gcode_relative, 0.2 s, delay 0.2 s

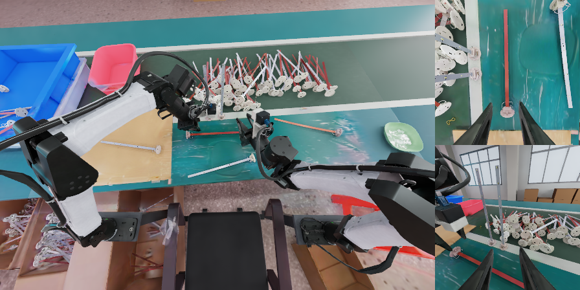R 381 -89 161, 90 43 -5, 43 -90 -4, 38. L 388 88 103, 5 -38 -92, -100 -7 -2, 38. Camera 95 1 610, 37 1 -93, 1 -100 -1

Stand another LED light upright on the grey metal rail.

T1 G91 G1 X-4.3 Y-3.1 Z2.6 A0.2 B-0.6 C0.8 S38.7
T2 G91 G1 X-0.4 Y-0.2 Z-1.6 A0.2 B0.1 C-0.1 S38.7
